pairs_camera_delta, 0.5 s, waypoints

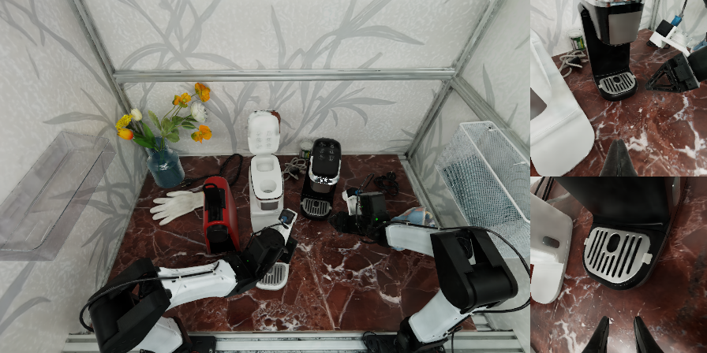R 239 155 928, -48 5 87, 87 18 47, 21. L 72 162 797, 51 -32 80, 83 42 -36, 0. Camera 861, -1 -65 -76

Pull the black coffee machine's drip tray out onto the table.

R: position x=+22 y=-56 z=+13 rotation rx=-3.8 ry=+3.3 rz=+9.9 grip=+7 | L: position x=-1 y=+1 z=-2 rotation rx=+0.5 ry=+0.6 rz=+0.6
